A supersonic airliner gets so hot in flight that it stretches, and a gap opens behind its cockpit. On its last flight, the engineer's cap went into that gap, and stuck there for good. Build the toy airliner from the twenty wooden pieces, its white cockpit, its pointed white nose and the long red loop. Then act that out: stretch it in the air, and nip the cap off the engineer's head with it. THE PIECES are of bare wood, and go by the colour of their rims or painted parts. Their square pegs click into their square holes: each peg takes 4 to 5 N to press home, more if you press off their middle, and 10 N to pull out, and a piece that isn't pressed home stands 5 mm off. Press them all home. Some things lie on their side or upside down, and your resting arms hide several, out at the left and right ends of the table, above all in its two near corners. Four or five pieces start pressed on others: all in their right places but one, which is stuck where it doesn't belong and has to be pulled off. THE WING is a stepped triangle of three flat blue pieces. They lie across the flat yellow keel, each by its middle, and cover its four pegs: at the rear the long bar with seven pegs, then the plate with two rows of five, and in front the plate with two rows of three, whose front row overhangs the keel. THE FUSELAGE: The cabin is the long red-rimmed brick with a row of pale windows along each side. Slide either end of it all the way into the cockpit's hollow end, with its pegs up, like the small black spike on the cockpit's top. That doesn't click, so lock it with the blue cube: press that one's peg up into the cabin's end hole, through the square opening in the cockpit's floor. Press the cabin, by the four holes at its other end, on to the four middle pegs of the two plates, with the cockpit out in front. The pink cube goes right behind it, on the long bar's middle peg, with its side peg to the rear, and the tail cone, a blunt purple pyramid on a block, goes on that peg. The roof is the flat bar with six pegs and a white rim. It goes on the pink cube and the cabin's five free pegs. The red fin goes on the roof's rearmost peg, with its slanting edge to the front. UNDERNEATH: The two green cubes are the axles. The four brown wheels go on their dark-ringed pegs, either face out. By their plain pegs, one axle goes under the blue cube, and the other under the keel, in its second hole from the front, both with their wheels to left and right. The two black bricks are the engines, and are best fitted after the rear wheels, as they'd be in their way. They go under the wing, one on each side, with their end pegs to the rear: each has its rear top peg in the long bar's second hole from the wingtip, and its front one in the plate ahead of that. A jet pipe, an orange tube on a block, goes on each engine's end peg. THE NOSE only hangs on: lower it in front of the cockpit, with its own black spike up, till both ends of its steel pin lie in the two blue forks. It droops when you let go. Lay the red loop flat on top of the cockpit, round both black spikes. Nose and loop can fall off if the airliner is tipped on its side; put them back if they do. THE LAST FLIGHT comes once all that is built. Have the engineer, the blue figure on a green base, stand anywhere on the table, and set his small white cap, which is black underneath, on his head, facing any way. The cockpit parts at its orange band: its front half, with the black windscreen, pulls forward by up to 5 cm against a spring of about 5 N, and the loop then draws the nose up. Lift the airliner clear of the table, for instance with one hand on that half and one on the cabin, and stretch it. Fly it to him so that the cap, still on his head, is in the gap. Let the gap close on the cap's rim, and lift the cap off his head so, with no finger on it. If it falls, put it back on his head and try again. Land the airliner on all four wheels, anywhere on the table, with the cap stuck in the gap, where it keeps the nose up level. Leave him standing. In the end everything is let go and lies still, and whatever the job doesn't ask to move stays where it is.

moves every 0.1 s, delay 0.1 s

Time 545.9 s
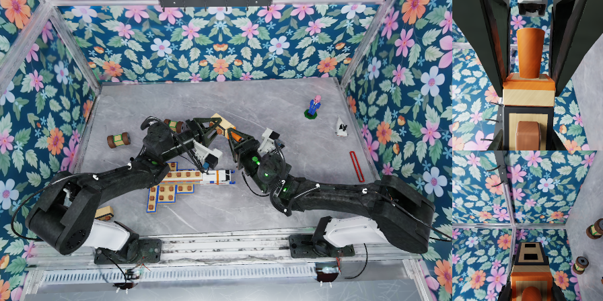C559 R505657361447500585500600500031 L497655369586499551502600499043

R500507503 L505508498
R500507502 L505508498
R499507502 L505508498
R499507502 L505508498
R499507502 L505508498
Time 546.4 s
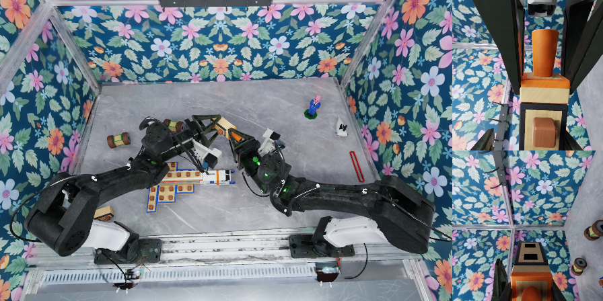C559 R505657362448500585501600500031 L497654368586498551503600499053

R499507502 L505508497
R499507502 L506508497
R499507502 L506508497
R499507502 L505508498
R499507502 L505508498
R499507502 L505508497
R499507502 L506508497
R499506502 L505508497
R499506502 L505508498
R499506502 L505508497
R499506502 L505508497
R499506502 L505508497
R499506502 L506507497
R499506501 L506507497
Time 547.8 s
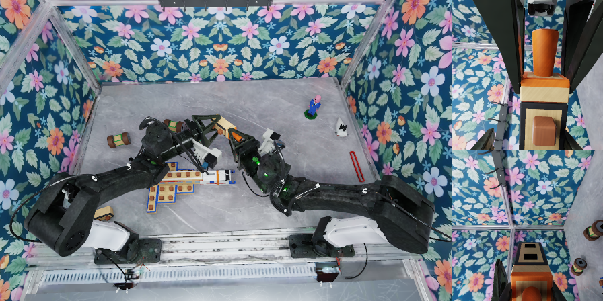C559 R505657362448501585501600499031 L497654369586498551503600499053

R499506502 L506507497
R499505502 L506507497
R499505502 L506507497
R499505501 L505506497
R499504501 L504505498
R498502501 L503503499
R498501501 L502502498
R498501501 L502501498
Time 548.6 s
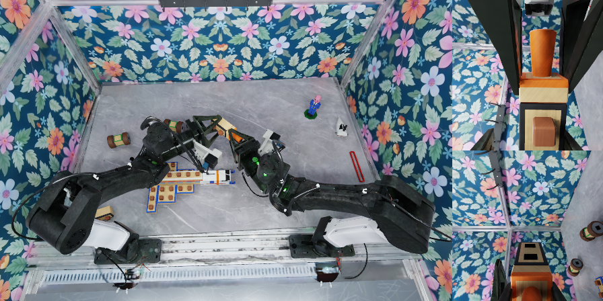C559 R506659362448503586502600498031 L497656369586500551502600498053

R498500501 L502501498
R498500501 L502501498
R498500501 L499501496
R498500501 L496501494
R498500501 L490501490
R498500501 L484501485
L475501480
L470501478
R498503503501499496490 L474503480499501501500
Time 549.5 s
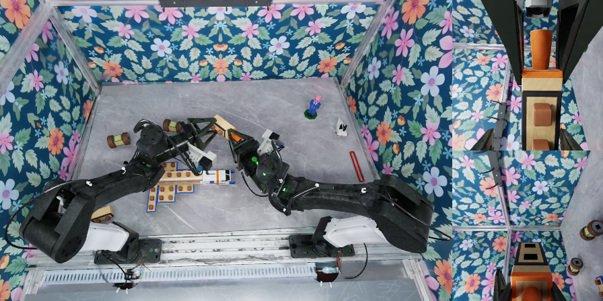C559 R505659362448503585503600497031 L492655366586499551502600499053

R496504505501498493490 L482509483496501501500
R492499505504497490490 L486519491490499502500
R488492504506495489490 L485530499483496503500
R485487504507493486490 L482528506478493502500
R484487506508492483490 L482524508474491501500
